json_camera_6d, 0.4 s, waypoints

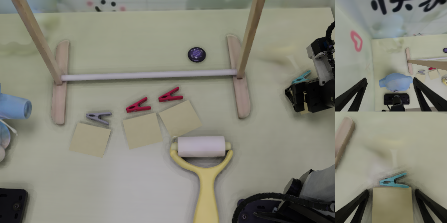R 324 -56 783, -17 -19 97, 96 -25 12, 93. L -415 -192 518, 3 -7 100, 100 5 -3, 93. Camera 703, -1 -43 -90
{"right": {"position": [0.324, -0.056, 0.783], "rotation": [-0.224, -0.948, -0.225, 0.960, -0.255, 0.119], "gripper": 0.093}, "left": {"position": [-0.415, -0.192, 0.518], "rotation": [0.044, -0.996, -0.075, 0.998, 0.046, -0.030], "gripper": 0.093}}

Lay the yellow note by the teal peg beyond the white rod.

{"right": {"position": [0.324, -0.056, 0.783], "rotation": [-0.225, -0.948, -0.227, 0.959, -0.256, 0.118], "gripper": 0.088}, "left": {"position": [-0.415, -0.192, 0.518], "rotation": [0.044, -0.996, -0.075, 0.998, 0.046, -0.030], "gripper": 0.093}}
